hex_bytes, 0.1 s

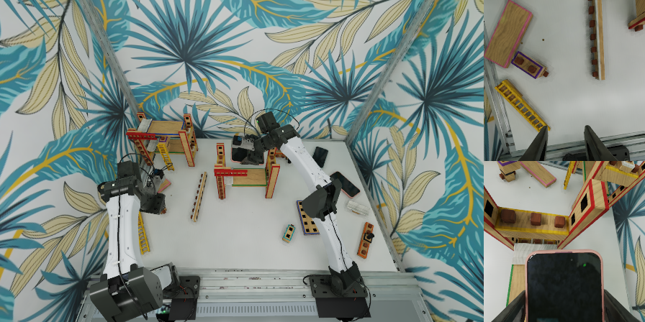R 15 679 578, -66 73 19, -1 -26 96, 74. L -296 698 345, 5 95 31, 98 0 -17, 37. Camera 896, 1 78 62, 100 -2 0

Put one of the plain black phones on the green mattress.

7C87CD83780C79C820A5680080080080080080097D
